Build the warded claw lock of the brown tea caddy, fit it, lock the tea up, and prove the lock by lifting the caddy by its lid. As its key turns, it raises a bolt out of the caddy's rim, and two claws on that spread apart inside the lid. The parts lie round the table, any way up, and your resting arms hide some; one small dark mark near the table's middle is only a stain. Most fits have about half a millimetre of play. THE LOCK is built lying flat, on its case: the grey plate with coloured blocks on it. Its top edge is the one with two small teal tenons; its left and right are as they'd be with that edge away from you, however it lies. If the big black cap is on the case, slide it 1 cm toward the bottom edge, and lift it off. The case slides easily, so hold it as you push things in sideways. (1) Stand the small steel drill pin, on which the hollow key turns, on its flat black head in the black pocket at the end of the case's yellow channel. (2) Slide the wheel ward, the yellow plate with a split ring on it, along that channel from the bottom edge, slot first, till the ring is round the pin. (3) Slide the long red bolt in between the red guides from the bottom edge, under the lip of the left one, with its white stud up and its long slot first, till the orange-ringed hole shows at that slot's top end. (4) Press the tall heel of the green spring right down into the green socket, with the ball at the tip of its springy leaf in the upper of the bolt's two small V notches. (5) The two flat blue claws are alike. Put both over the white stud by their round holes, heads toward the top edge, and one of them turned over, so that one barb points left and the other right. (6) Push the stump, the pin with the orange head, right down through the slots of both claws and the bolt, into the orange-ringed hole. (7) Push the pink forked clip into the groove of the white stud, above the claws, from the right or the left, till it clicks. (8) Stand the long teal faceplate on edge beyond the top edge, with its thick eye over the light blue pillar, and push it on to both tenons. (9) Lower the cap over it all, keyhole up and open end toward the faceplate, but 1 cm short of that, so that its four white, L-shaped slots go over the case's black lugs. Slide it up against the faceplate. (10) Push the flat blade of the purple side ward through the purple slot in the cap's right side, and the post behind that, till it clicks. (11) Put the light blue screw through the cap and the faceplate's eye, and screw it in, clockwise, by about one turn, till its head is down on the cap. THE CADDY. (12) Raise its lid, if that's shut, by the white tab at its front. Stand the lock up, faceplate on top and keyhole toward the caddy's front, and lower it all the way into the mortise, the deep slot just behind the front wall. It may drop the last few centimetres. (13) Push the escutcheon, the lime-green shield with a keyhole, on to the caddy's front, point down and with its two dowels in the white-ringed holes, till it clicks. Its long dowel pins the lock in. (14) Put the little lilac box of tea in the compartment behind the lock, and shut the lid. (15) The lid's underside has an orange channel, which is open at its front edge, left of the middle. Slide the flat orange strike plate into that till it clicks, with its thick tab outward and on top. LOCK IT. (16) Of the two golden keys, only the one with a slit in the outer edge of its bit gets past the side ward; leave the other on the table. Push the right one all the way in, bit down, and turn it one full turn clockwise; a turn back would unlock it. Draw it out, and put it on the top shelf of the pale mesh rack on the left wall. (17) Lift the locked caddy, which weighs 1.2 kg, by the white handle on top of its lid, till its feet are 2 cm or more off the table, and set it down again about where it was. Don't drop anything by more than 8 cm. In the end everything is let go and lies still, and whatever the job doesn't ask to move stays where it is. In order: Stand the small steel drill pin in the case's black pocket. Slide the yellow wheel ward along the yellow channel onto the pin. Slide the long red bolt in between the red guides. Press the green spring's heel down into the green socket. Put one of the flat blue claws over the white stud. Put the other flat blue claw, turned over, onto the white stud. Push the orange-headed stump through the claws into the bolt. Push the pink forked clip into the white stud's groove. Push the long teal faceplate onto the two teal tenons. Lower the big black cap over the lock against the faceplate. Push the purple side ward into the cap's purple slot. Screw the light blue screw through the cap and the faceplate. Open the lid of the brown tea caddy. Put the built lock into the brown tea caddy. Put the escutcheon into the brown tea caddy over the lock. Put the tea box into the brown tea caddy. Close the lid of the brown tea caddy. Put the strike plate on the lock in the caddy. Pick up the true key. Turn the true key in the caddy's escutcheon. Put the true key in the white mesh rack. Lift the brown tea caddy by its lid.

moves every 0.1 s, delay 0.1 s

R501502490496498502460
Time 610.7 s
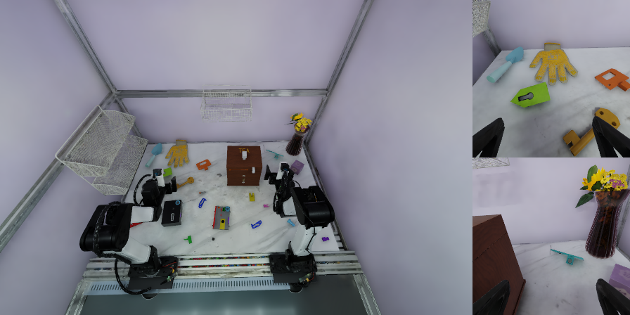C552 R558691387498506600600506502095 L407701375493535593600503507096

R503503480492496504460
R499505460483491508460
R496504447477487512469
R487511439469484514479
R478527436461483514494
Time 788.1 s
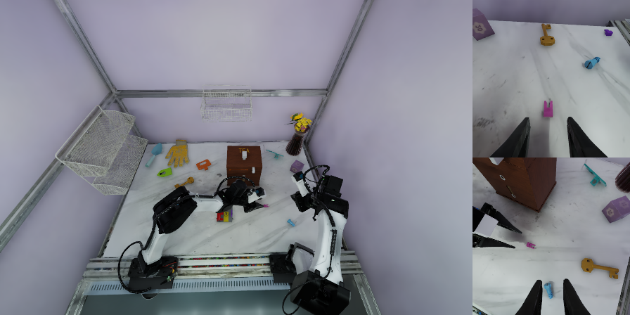C552 R568678337473578557590499545021 L537715343585552510513498401040

L510512505
L513501507503499497500
L515497509504498496500
L513495508504498496500
L512495508503499497500
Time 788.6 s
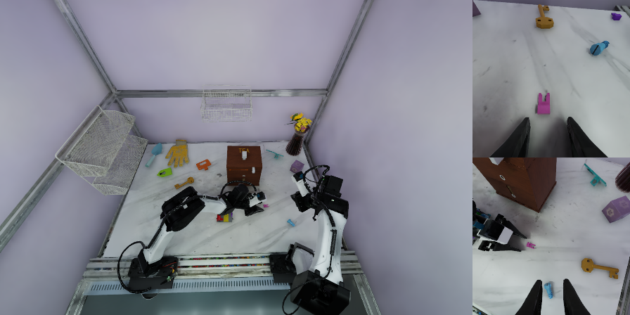C552 R568678337473578557590499545021 L539723342584554509513497401040

L511495509503499497500
L512495509503499497500
L511497507502499497500
L510499506502499498500
L509501505
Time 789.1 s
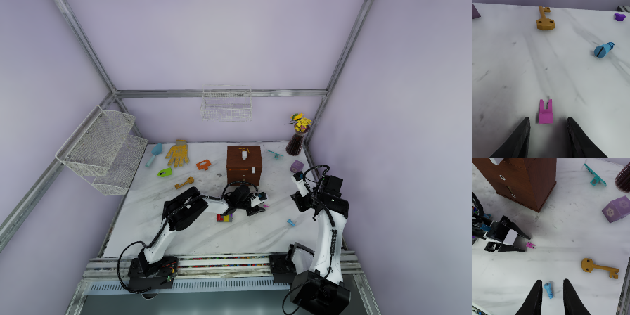C552 R568678337473578557590499545021 L542724343585552510513498401040

L507501505
L505501504
L503501504500498500494
L502501504500498501494
L502501503500499501488
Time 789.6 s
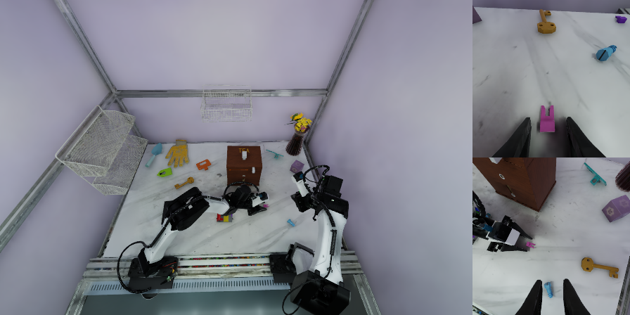C552 R568678337473578556590499544021 L543724344586551511513499401036

L502501502500499501488
L500501501500499501488
L500501500500500501488
L499501499499500501489
L500501498499501500491
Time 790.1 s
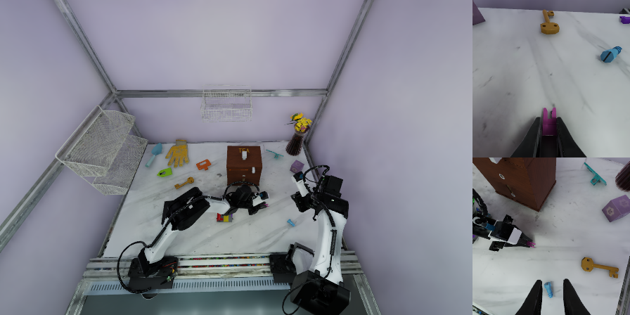C552 R568678337473578556590499544021 L544724345585551512514499401015

L499501499500501500492
L499501499500501500495
L499501499500501500495
L499501498500501500504
hold
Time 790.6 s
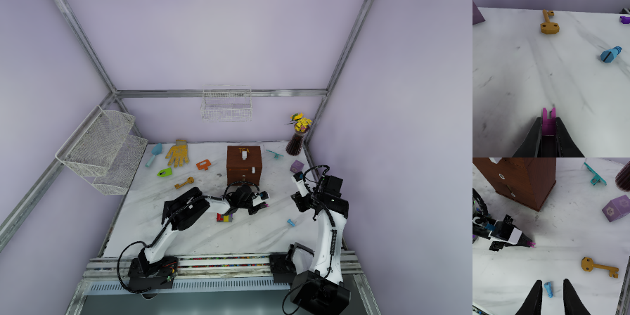C552 R568678337473578556590499544021 L544724345585551512514499401014

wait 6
L499497500
L499493500
R489504501501496502494 L495475501
R479509502502491503494 L491458501
R457519504506482506489 L464456499501502504500
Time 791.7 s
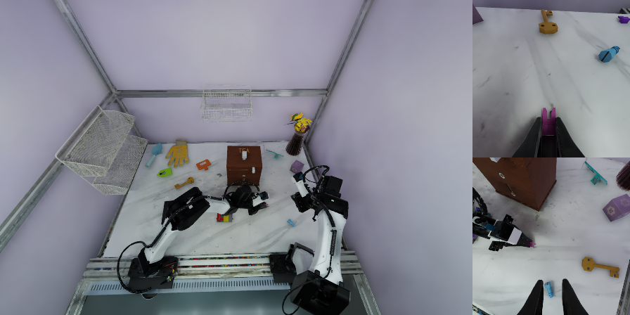C552 R567679337472579555589499545017 L543724344585552510513498401014

R438524508510473509491 L441454499503504504500
R426526510513468512494 L422458502504506503500
R424523514515467514500 L416465505504507502500
R423520518516467516500 L417471500504508500500
R422518520516466517500 L419475494503509498500
